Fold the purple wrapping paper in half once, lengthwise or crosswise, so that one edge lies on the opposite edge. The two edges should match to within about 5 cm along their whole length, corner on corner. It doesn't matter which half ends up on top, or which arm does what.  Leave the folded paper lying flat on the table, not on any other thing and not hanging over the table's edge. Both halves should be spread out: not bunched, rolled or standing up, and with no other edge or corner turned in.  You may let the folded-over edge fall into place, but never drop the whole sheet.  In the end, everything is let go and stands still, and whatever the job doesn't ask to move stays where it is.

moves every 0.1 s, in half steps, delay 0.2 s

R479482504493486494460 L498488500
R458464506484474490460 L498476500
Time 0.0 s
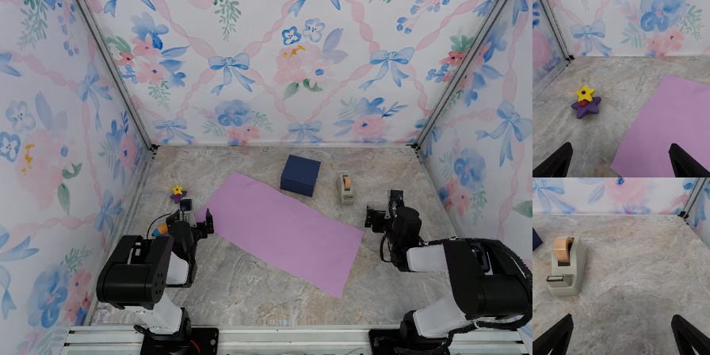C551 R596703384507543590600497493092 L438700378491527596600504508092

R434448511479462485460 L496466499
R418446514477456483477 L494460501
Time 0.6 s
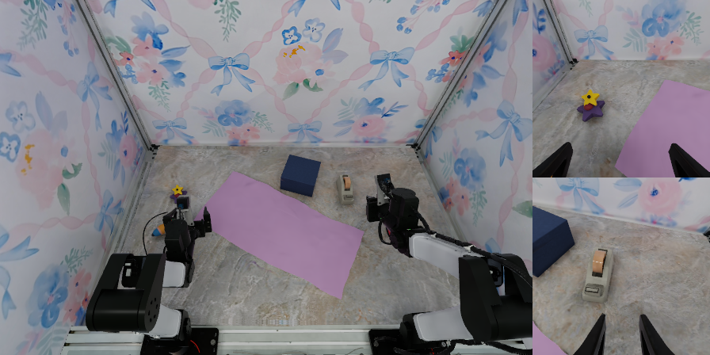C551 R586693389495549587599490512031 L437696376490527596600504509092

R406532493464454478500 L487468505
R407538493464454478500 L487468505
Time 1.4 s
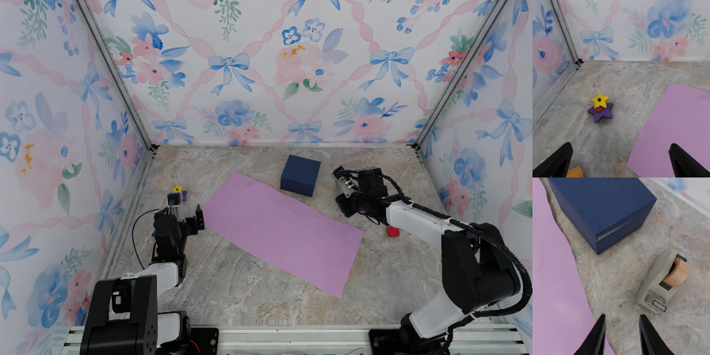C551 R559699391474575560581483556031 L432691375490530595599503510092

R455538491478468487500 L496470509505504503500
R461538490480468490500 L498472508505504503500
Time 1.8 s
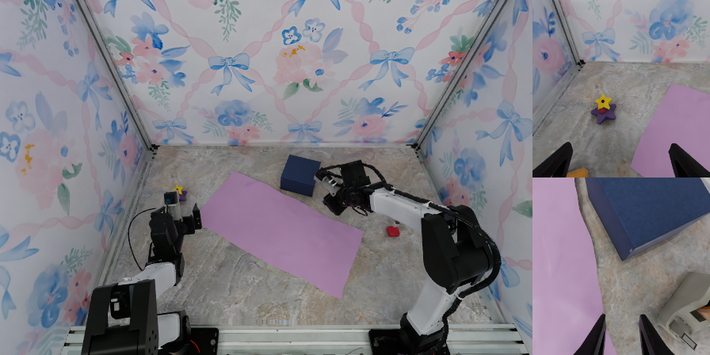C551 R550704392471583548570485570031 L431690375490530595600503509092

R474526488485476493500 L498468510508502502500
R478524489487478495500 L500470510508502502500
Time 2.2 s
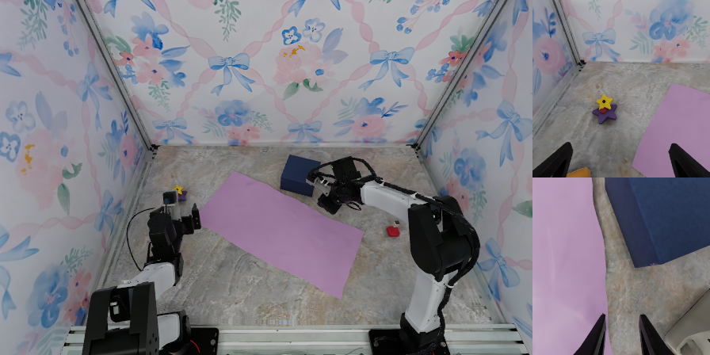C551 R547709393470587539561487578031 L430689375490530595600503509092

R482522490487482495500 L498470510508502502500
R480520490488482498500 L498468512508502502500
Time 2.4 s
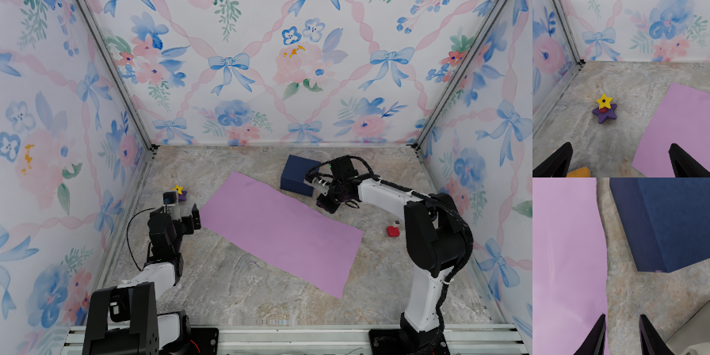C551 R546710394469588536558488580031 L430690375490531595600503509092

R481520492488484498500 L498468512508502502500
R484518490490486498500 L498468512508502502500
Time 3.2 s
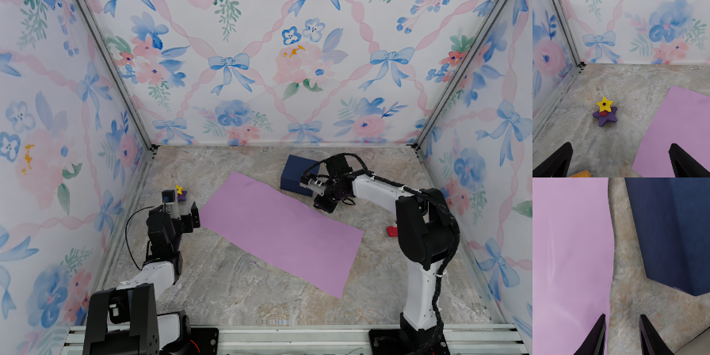C551 R544714394470591530552490585031 L430688376491530595600503509092

R490506490496496501500 L499482506
R489506492496496501500 L501482506
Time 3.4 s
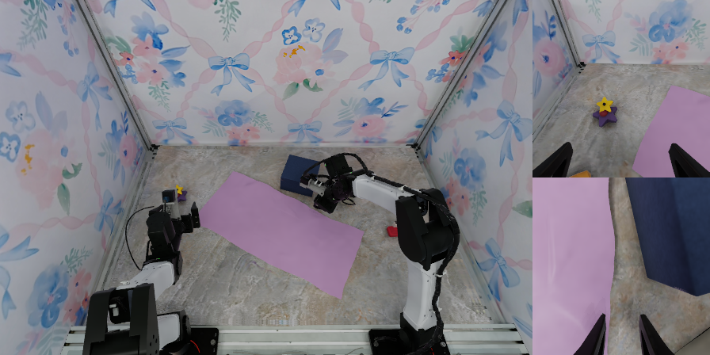C551 R544714394470591529552490585031 L430688376491530595600503509092

R489506492496496501500 L501482506
R489506492496496501500 L499482506
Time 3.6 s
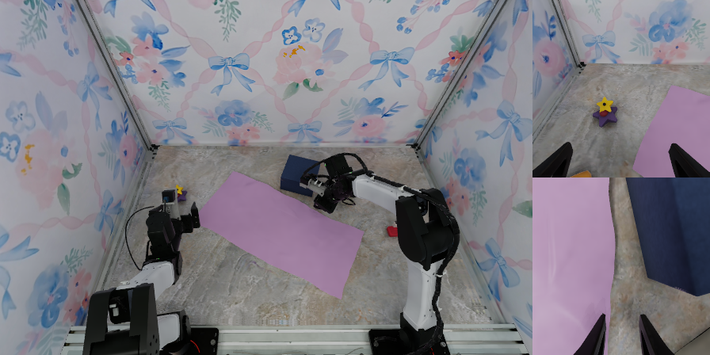C551 R544714394470591529551490585031 L430688376491530595600503508092

R489506492496496501500 L499482506
R489506492496496501500 L499482506
R491506492496496501500 L499482506
R495504495 L499482506
R496500497 L499486504
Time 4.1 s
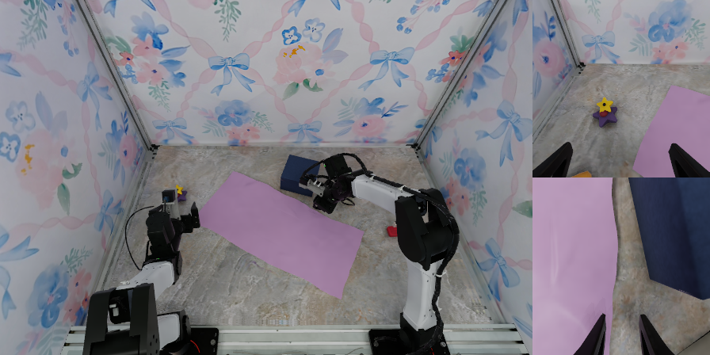C551 R543714393469591528551490586031 L430688376491530595600503508092

L502490502
L502496500
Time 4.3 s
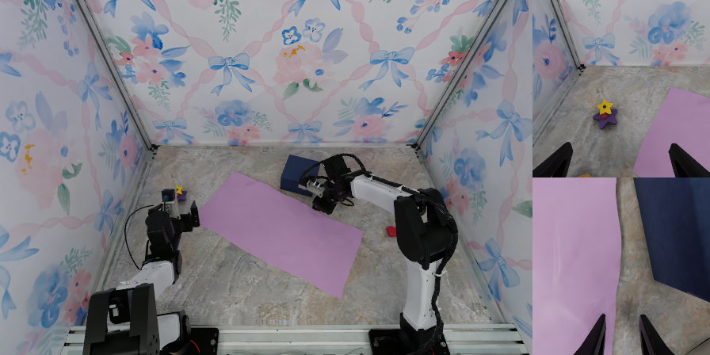C551 R543714393469591527550491586031 L430687376491529595600504508092

hold
hold
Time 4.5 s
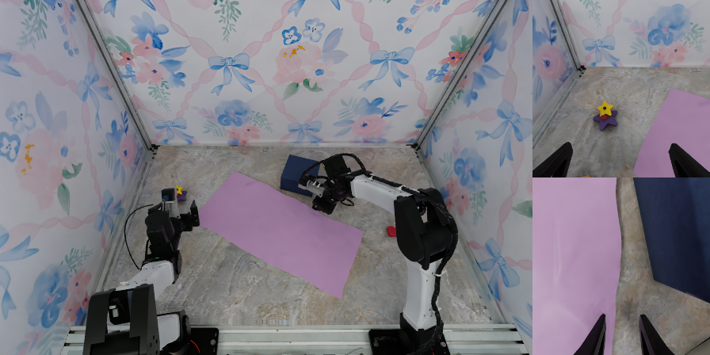C551 R543714393469591527550491586031 L430686376491528596600504508092

hold
hold
hold
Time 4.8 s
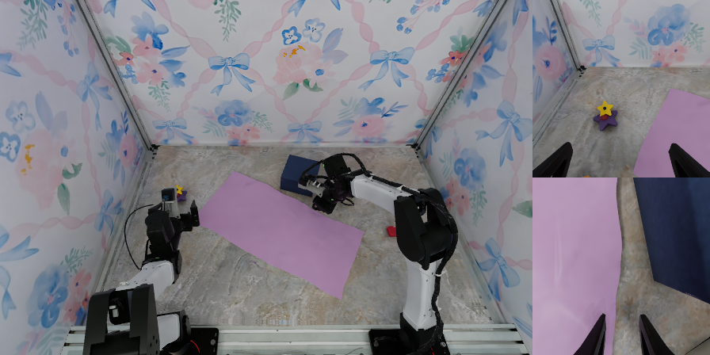C551 R543714393469591527550491586031 L430686376491528596600504508092

hold
hold
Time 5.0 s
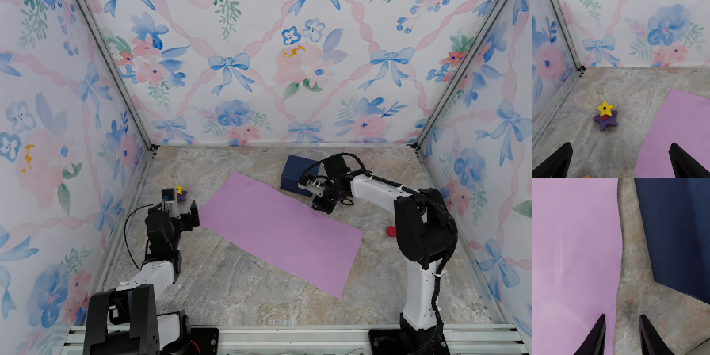C551 R543714393469591527550492586031 L430686376491528596600504508092

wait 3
R500506498
R498512498
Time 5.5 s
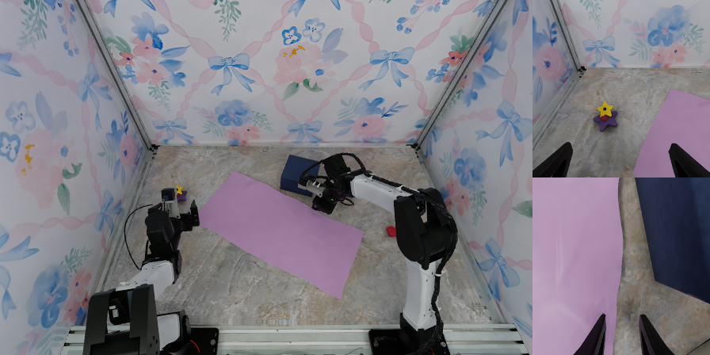C551 R543714393469591527550492586031 L430686376491528596600504508092

R499514496
R501520496
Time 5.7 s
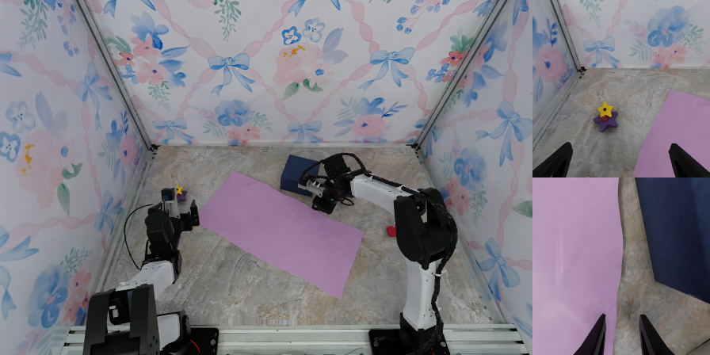C551 R543714393469591527550492586031 L430686376491527596600504508092

R501524496
R503526495
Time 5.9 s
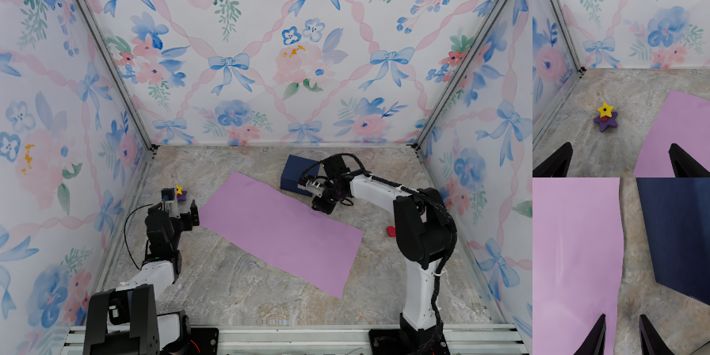C551 R542714393468591527550492586031 L430686376491527596600504508092

R503530495
R503530495
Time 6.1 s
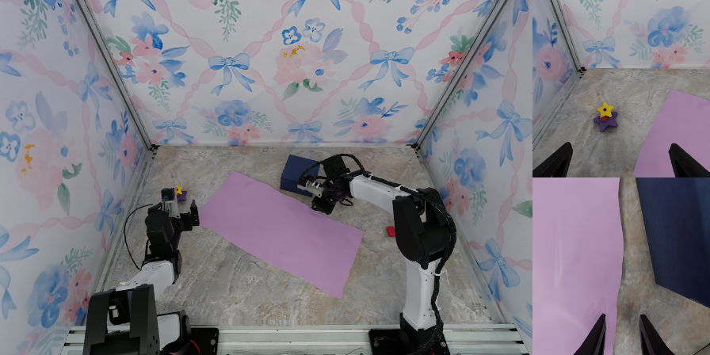C551 R542715393468591527550491586031 L430686376491527596600504508092

R503528495
R503528495
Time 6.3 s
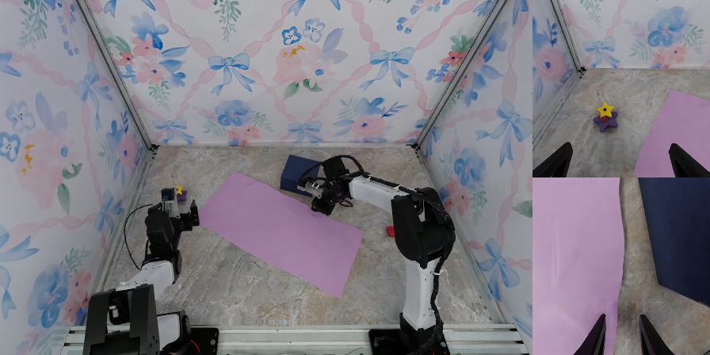C551 R542717393468591527550492586031 L430686376491527596600504508092

R503528495
R503528495
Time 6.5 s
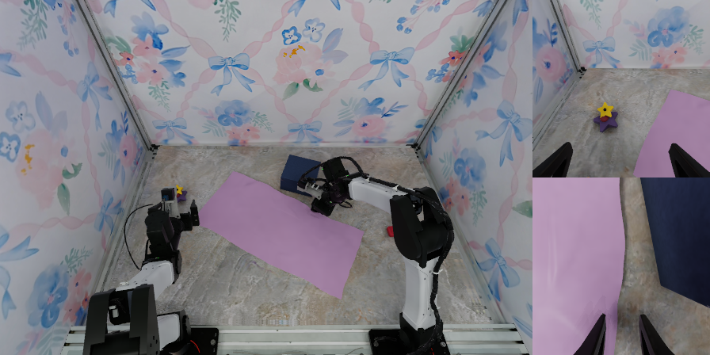C551 R542718393468591527550492586031 L430686376491527596600504508092

R503528495
R503530495
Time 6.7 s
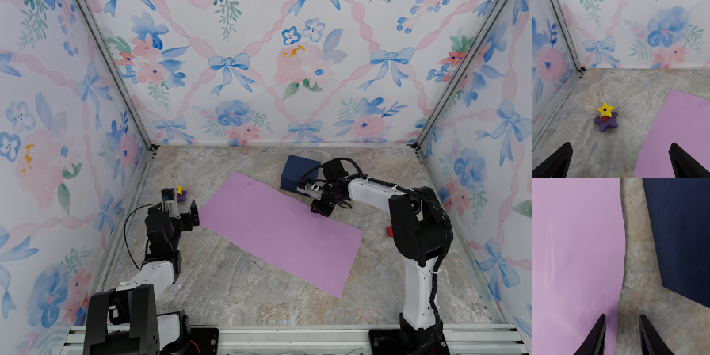C551 R542719393468591527550492586031 L430686376491527596600504508092

R500500500
R500500500500500500500
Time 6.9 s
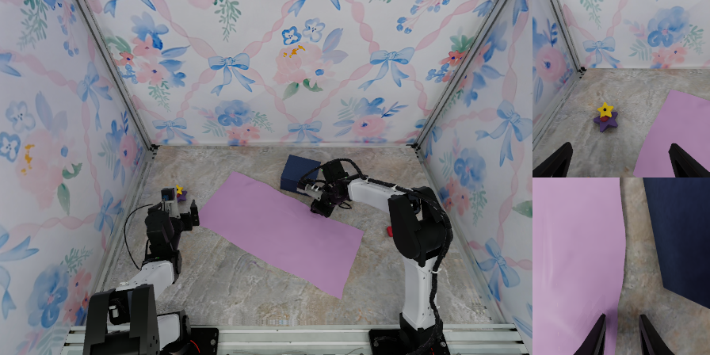C551 R542720393468591527550491586031 L430686376491527596600504508092

hold
hold
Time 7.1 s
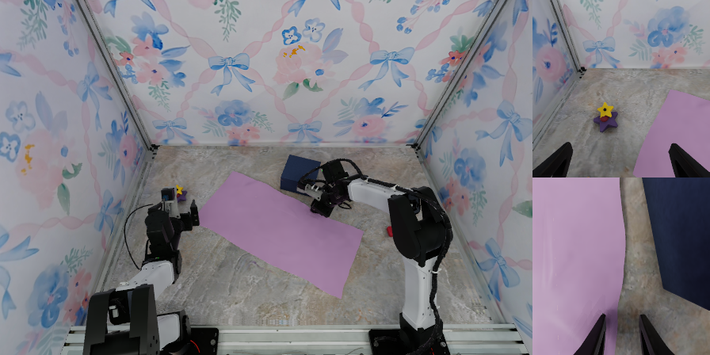C551 R542719394468591528550491586031 L430686376491527596600504508092

hold
R500502498500500500470
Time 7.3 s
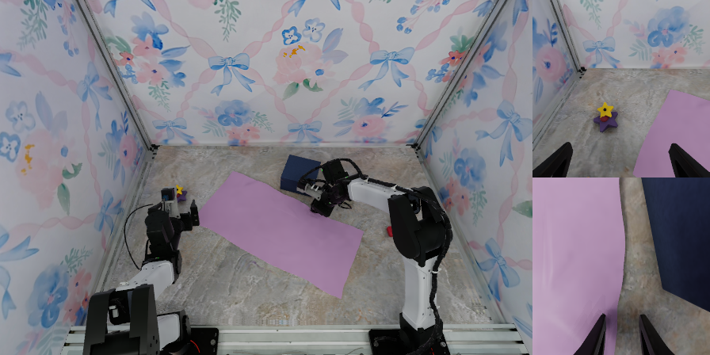C551 R542719394468591528549491586031 L430686376491527596600504508092

R500502498500500500470
R500502498500500500488
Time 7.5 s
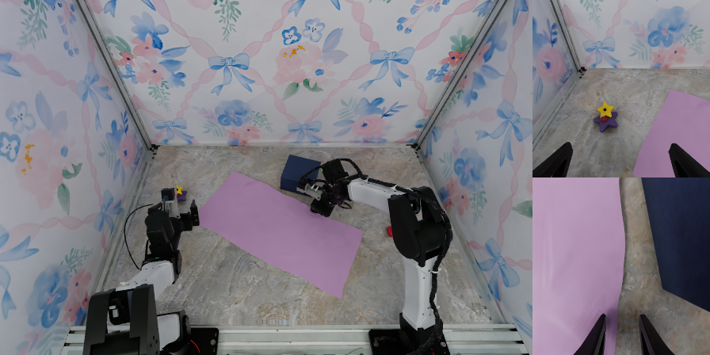C551 R542719394468591528549491586031 L430686376491527596600504508092

R500502498500500500493
R502502498500500500493
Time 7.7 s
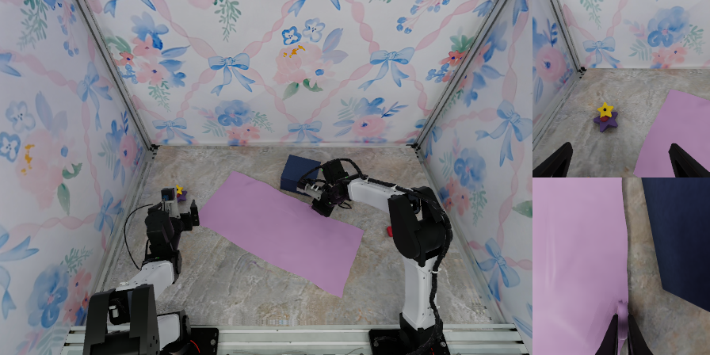C551 R542719394468591528549491586008 L430686376491527596600504508092

R502502498500500500493
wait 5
R500482498505502495493
R499460496510502492493
R496432491517502487493
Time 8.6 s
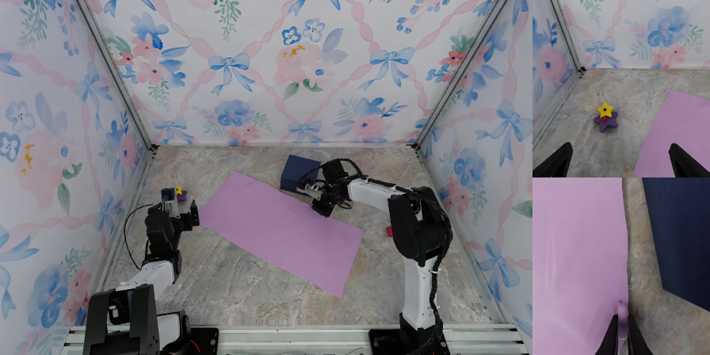C551 R542720393468591527549491587008 L430686376491527596600504508092

R493406484524502484493
R492384478530504484493
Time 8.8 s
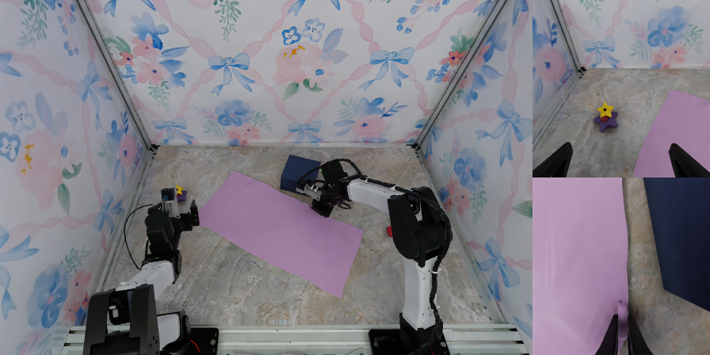C551 R541719393469591528549490587009 L430686376491527596600504508092

R493378472534506483493
R490388459533508480493
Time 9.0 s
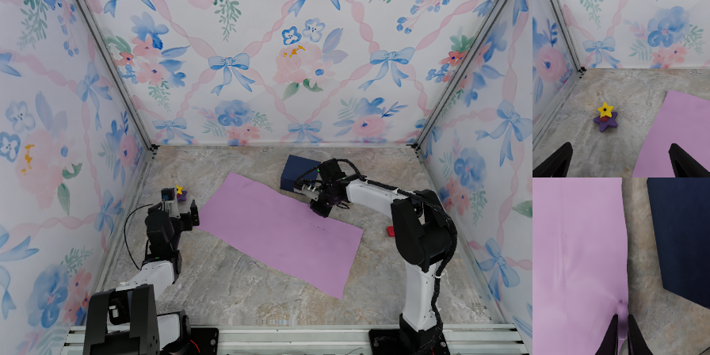C551 R539713391471590532547484587009 L430686376491527596600504508092

R488398449533510480493
R485414442531512480493
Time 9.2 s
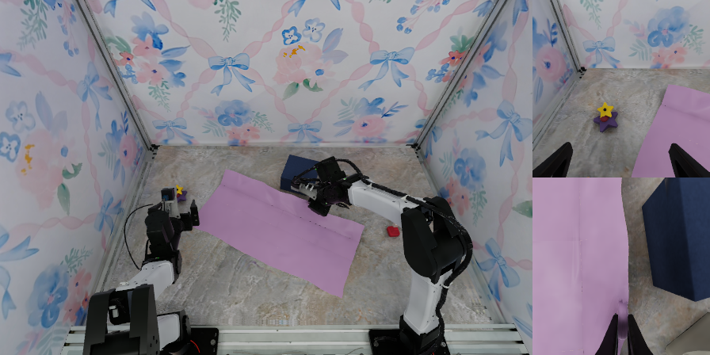C551 R537706389473589538545477586009 L430686376491527596600504508092

R488428440528512481493
R492438449526514485493
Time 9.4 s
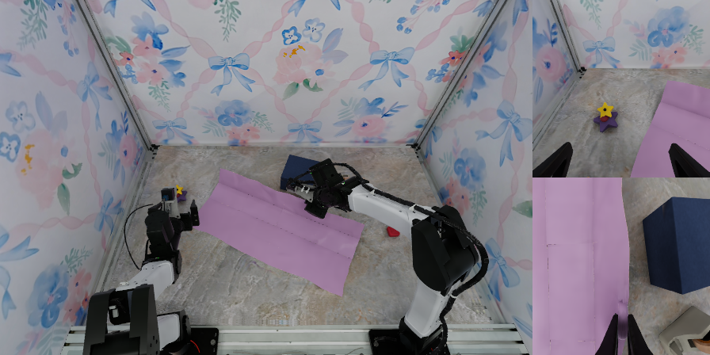C551 R533698383476586545542467585009 L430686376491527596600504508092

R492448447525516487493
R491452445525516487493
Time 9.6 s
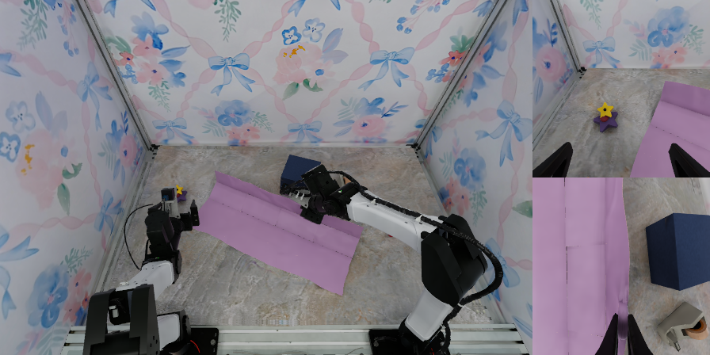C551 R530694379478584549540462583009 L430686376491527596600504508092

R486454440527516487493
R484462438527516489493
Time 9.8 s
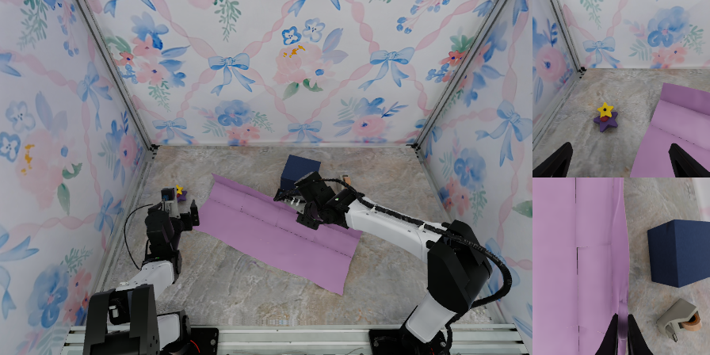C551 R527691372482582554538456581009 L430686376491527596600504508092

R486470438526516491493
R488474440526516491493
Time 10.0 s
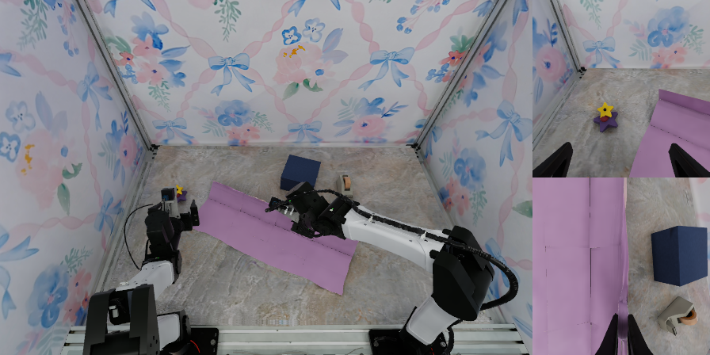C551 R523690366484580557536451579009 L430686376491527596600504508092

R487482442526516493493
R487488444526518495493
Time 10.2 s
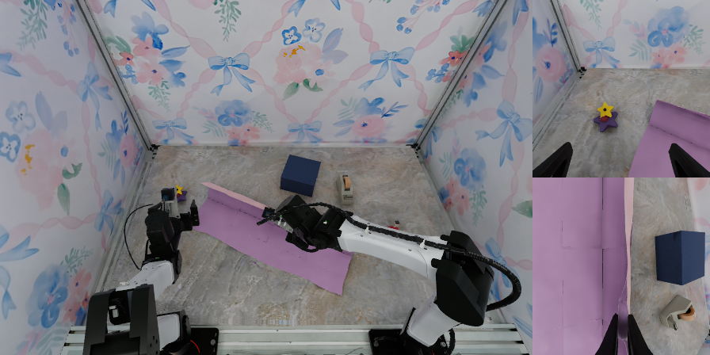C551 R520690359486578560534447577009 L430686376491527596600504508092

R490496449524518495493
R489510453524518495493
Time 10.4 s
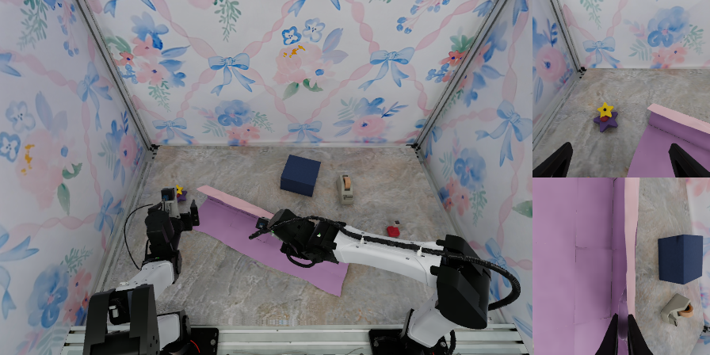C551 R516690353487576564533443575009 L430686376491527596600504508092

R489528455522518494493
R495532466520516494493
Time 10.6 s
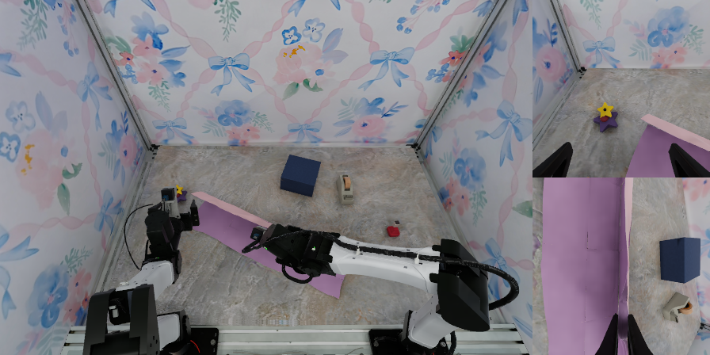C551 R513690347488574566533440573009 L430686376491527596600504508092

R496538471519516496493
R497538477519516498493
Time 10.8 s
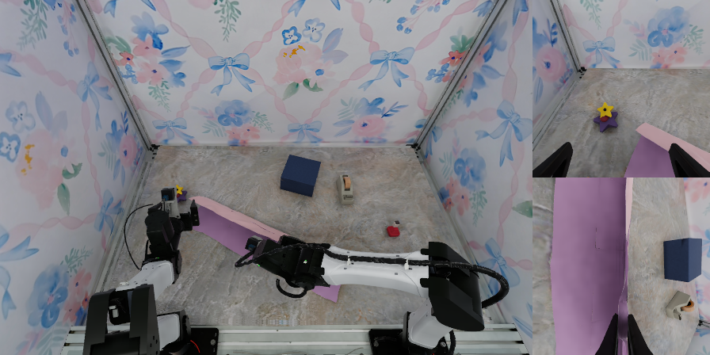C551 R511694342490572568532437571009 L430686376491527596600504508092

R497530485518514500493
R499530494518512502493
